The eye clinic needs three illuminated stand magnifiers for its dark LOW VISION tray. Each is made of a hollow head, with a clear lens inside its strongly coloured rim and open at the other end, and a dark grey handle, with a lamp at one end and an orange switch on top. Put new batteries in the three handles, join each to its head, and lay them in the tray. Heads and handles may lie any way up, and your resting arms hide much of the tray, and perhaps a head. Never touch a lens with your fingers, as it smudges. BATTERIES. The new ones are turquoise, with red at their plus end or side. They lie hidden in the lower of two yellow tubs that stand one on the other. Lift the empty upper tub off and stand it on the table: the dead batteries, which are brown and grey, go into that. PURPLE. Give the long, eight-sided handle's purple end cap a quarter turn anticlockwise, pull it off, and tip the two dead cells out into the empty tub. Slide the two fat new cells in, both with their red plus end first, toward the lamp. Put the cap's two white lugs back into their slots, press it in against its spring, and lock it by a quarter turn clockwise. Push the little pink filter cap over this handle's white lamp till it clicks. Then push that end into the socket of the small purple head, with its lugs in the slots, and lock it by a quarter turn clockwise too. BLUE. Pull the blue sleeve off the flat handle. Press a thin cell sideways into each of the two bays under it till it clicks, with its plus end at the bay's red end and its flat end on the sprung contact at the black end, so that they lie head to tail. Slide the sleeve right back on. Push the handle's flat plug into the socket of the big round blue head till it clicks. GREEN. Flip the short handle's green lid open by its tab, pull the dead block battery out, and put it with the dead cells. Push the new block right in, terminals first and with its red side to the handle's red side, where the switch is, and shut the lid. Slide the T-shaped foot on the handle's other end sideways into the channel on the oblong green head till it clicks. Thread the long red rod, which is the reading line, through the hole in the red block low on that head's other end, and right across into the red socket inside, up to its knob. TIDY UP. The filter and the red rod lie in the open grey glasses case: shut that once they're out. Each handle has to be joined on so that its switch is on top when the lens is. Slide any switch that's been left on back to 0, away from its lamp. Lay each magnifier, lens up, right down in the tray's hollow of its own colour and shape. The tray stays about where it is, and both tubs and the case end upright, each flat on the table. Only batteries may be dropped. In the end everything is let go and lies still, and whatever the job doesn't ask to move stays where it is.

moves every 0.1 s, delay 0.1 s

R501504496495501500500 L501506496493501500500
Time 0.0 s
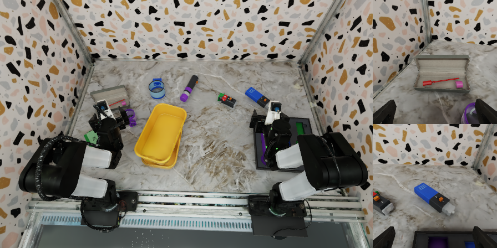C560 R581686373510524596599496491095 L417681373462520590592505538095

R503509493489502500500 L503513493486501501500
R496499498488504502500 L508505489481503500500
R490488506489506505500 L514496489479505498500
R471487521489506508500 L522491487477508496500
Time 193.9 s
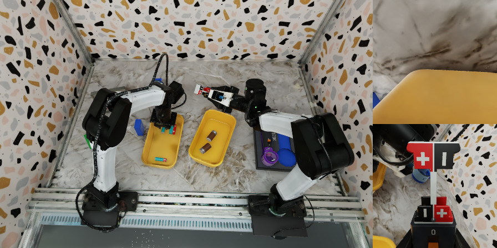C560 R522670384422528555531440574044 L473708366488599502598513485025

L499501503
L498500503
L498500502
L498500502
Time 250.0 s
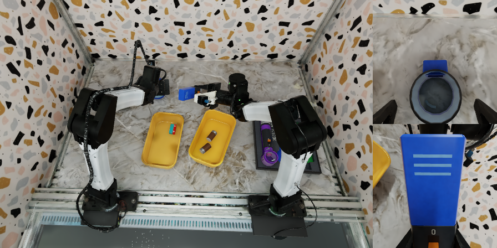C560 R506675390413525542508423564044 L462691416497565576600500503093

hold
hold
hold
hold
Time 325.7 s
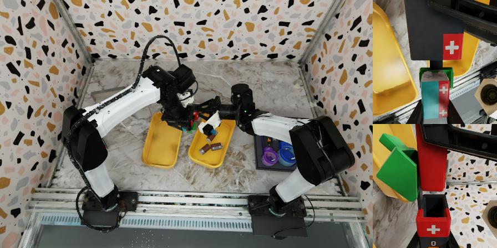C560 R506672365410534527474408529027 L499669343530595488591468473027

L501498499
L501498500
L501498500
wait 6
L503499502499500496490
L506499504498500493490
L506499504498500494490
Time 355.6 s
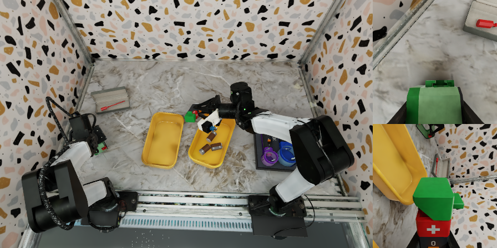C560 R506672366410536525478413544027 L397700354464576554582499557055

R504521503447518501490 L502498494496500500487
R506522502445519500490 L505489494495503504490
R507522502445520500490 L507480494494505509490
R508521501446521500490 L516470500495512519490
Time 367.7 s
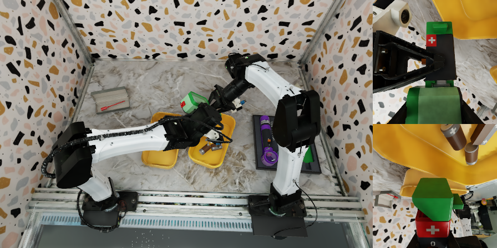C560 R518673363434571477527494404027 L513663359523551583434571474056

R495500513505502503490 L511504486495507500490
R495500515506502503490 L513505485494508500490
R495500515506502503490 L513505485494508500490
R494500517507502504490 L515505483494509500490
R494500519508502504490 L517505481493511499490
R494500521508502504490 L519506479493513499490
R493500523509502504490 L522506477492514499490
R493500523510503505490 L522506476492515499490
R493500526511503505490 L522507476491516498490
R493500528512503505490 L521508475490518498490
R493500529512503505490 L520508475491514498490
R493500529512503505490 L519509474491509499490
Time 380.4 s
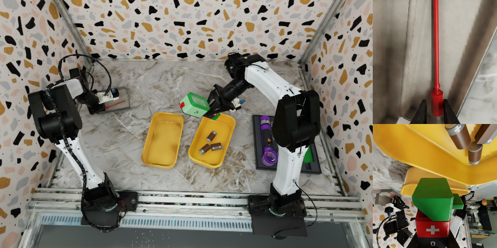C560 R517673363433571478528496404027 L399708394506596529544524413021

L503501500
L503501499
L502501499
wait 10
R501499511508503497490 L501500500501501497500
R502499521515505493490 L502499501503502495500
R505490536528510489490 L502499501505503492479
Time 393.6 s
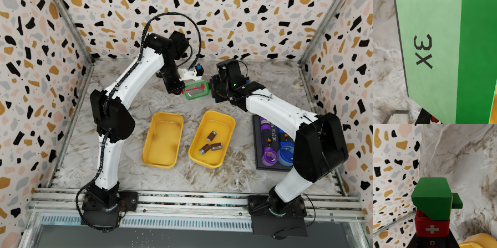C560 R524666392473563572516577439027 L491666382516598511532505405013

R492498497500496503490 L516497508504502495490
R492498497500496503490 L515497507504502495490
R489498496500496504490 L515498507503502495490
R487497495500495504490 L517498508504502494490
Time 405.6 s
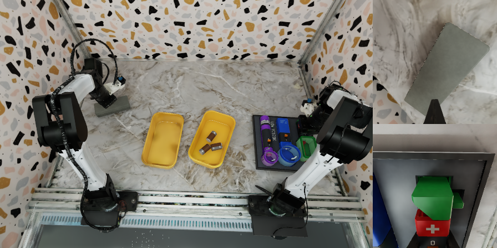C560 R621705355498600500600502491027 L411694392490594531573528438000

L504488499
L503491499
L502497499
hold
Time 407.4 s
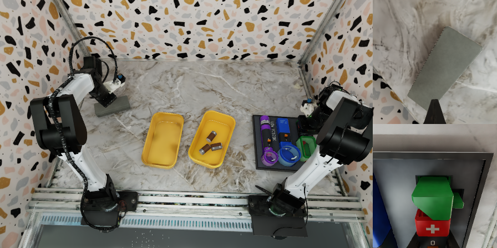C560 R621705355499600501600501490027 L412691392490594533574530439000

hold
hold
R501500500500500500515
R501500500500500500515
R500500499499500500512
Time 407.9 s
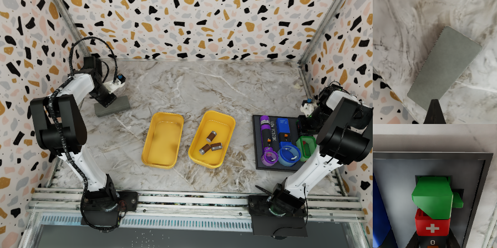C560 R621705355499600502600501490034 L412691392490594533574530439000

R499500498
R497495495497500502500
R496490493496500502500
R495478491496500503500
R496466493496500502500
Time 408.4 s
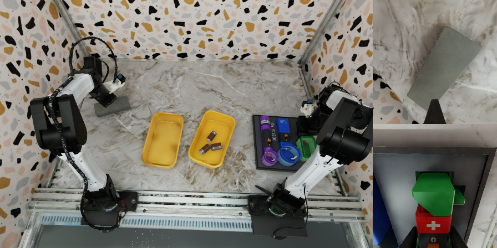C560 R621705354498600499600502490040 L412691392490594533574530439000

R497456497
R498453498499500501500
R499462500500500501500
R499471501501500500500
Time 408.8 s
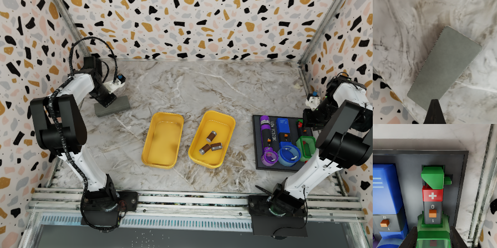C560 R622692355500600501600501490040 L412691392490594533574530439000

R499484500
R498492499
R498495499
R499496500
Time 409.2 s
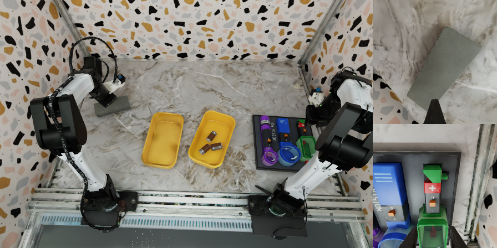C560 R622688355500600502600500490040 L412691392490594533574529439000

R499496501
R499496501
R500496501
R499498501
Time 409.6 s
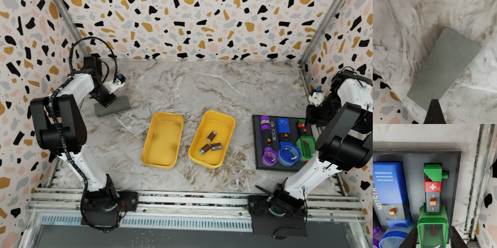C560 R622687355500600502600500490040 L412691392490594533574529439000

hold
hold
hold
hold
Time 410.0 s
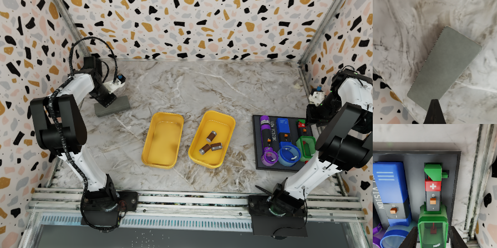C560 R621686355500600501600500490040 L412691392490594533574529439000

hold
L500499498499499500518
L499497495499499500518
L499491491498499500532
L499485488498499500519
L499479487499499500519
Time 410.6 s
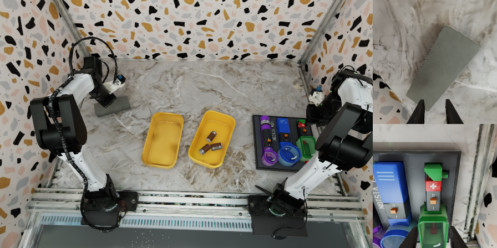C560 R621686355500600501600500490040 L412691391490594532574529439031

L499471489501500500509
L499467494503500501505
L498468498505500501500
L497473501505499501500
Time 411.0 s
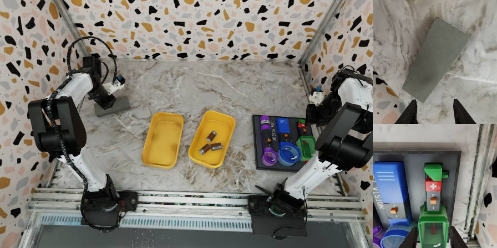C560 R621686355500600501600500490040 L412688388491595529574526438044

L497478501504499501500
L497480502504499501500
L497480502504499501500
L497480503504499501500
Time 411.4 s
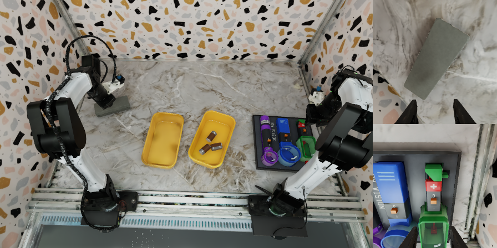C560 R621686355500600502600501490040 L412687387491595529574527438044

L497480503504500501500
L497482503504500501500
L498488501503500501500
L499496499
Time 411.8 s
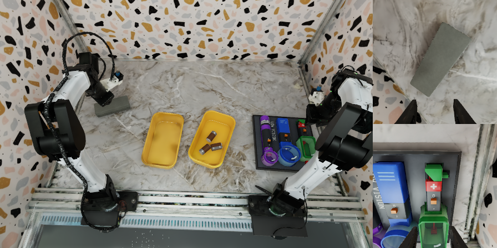C560 R621686355500600502600501490040 L412683388490594533574529439044

hold
L499503499
L499503500
L500503499
L500503500
L500503500
L500503500
L500503500
L500503500
L500503500
L500503500
L500502500
L500502500
L500502500
L500502500
L500502500
L500502500
L500502500
L500502500
L500502500
L500502500
L500502499
hold
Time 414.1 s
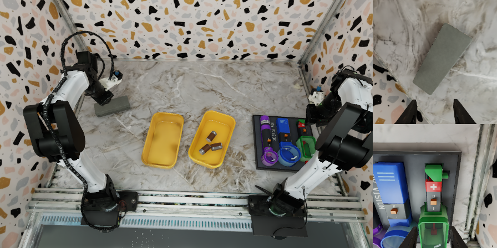C560 R621687355499600502600501490040 L412682388490594534574530439044

hold
hold
hold
hold
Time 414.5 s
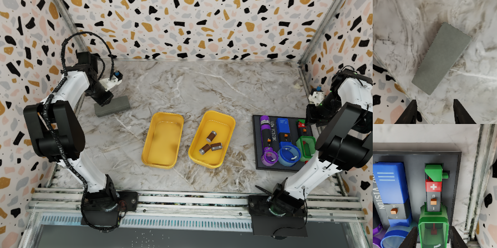C560 R621687355499600502600501490040 L412682388490594533574530439044

done
